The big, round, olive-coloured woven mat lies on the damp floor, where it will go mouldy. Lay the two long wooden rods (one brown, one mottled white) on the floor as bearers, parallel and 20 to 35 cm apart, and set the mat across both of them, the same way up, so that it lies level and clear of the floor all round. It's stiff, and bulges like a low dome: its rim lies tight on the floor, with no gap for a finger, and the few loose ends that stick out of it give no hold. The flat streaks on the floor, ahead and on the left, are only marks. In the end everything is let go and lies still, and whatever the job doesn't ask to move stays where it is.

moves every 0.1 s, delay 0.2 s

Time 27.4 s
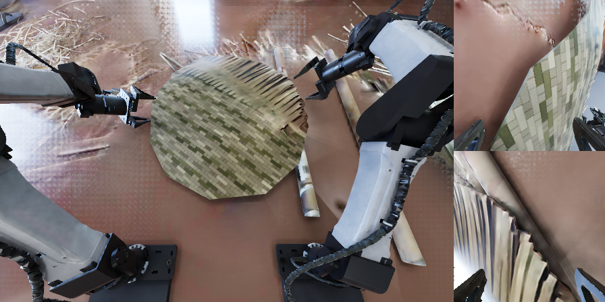C564 R572592367458583537562555445094 L423600346553567552547426548093

R499492492 L500501502
R501482484 L499501504
R501474472499499499477 L498501506500502499500
R502459465501498497477 L499503505
R503450473505498495488 L501508502498502499500
R502454473507495492500 L502516499496502498500
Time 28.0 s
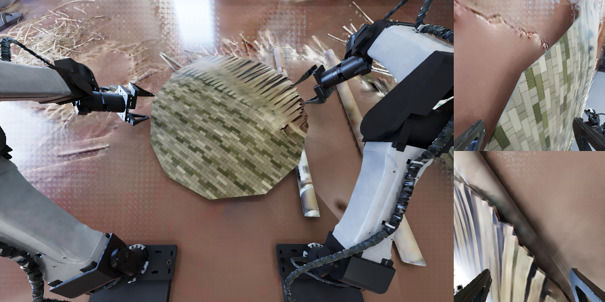C564 R571595361456584530561553441077 L422597348552566554548425546093

R499470465505493490500 L502519498495502497500
R497486455501491489500 L501519500495502497500
R499489454502490488500 L502518500495502497500
R500486457504490487500 L502518500495503497500
R500485457504490486500 L502518499495503497500
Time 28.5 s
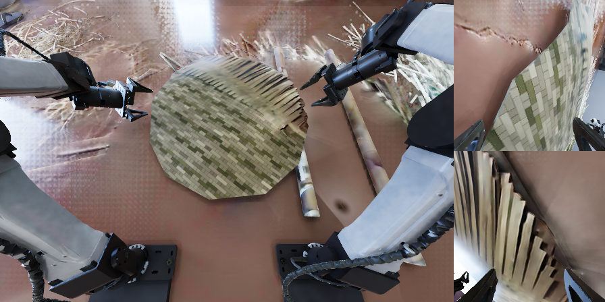C564 R569587346458587528568550446071 L422596351553566554549425544093

R503484472505492489500 L503519498496502497500
R502486471504492488500 L503520497495502497500
R501490466503491488500 L503520498495502497500
R498493454501491487500 L502519500495502497500
R500489467502493490500 L503519498496502497500
